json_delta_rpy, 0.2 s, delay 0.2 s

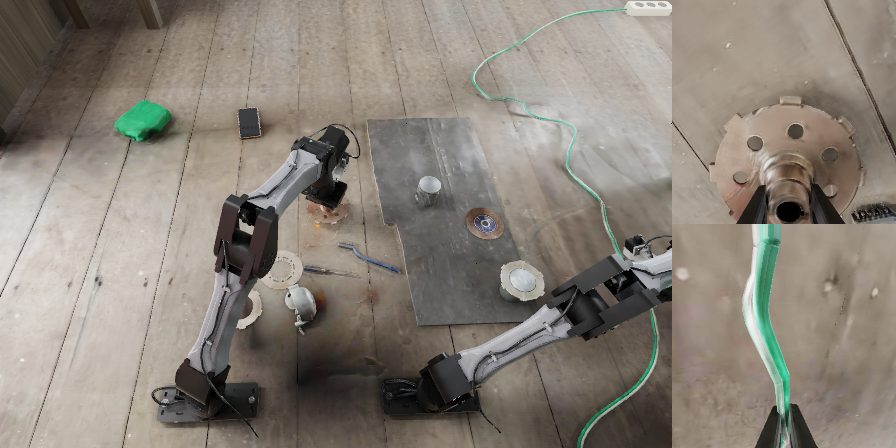R 187 -748 55, 7 -28 -96, 12 -95 28, 7. L 469 -23 53, 22 -12 -97, -48 -88 0, 30. Camera -154 -9 891, 55 -3 -83, -3 -100 2

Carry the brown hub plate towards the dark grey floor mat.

{"right": {"position": {"x": 0.0, "y": -0.9, "z": -1.2}, "rotation": {"roll": 0.1, "pitch": 0.2, "yaw": 0.0}, "grip": 0.00}, "left": {"position": {"x": -0.2, "y": -0.1, "z": -0.8}, "grip": 0.00}}
